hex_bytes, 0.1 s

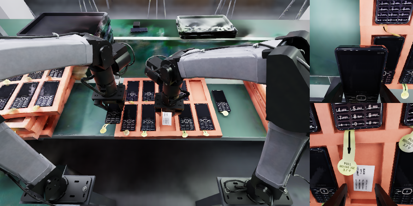R 46 489 324, -4 100 3, 100 4 -4, 46. L -154 447 325, -1 100 -2, 100 1 0, 55. Camera 537, 0 79 61, 100 0 0

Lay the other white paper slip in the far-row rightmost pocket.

7FD80281E7F77F67F782280080080080080080084C
